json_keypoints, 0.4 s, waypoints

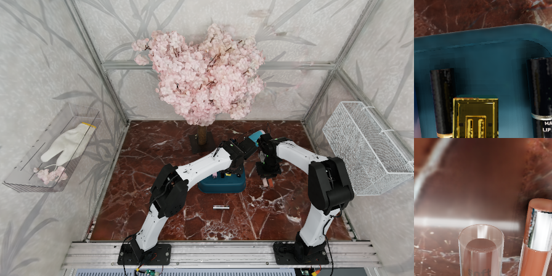R 314 -214 60, -3 0 -100, 4 -100 0, 19. L 326 -39 127, 37 -1 -93, -11 -99 -4, 22. Camera -117 60 889, 63 0 -77, 0 -100 0
{"right": {"points": [317.9, -213.5, 180.2, 313.0, -194.3, 60.3, 314.6, -233.0, 60.3]}, "left": {"points": [282.0, -38.3, 238.8, 323.9, -59.9, 126.5, 328.7, -18.6, 128.1]}}

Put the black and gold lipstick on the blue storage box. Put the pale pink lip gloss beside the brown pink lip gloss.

{"right": {"points": [321.7, -216.9, 135.2, 319.5, -200.6, 15.2, 319.7, -233.9, 15.3]}, "left": {"points": [286.8, -49.4, 191.7, 341.8, -67.5, 85.0, 341.6, -30.8, 85.0]}}
